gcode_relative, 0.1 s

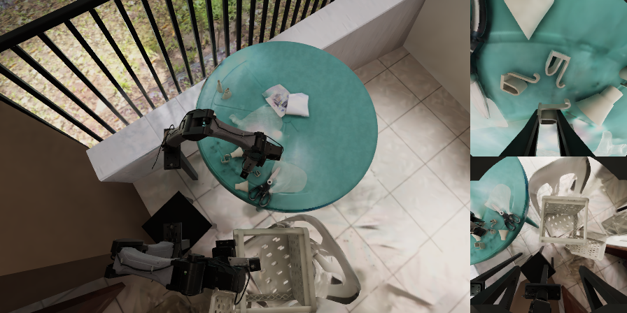R 274 -268 314, 44 3 -90, 3 -100 -2, 92. L 392 135 37, 1 0 -100, -84 54 0, 25. Camera 279 -166 1180, 2 27 -96, 100 -7 0

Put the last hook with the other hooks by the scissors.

T2 G91 G1 X0.0 Y0.0 Z-3.4 A0.0 B0.0 C0.0 S0.0
